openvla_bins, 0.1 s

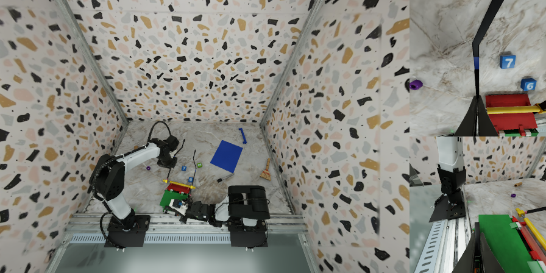R -169 360 720, -95 -1 31, 22 -74 64, 9. L -210 187 875, 1 58 81, 97 18 -15, 4. Camera 872, 4 -64 -76

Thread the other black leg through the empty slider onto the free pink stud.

128 128 128 128 128 128 0 128 128 128 128 128 128 0
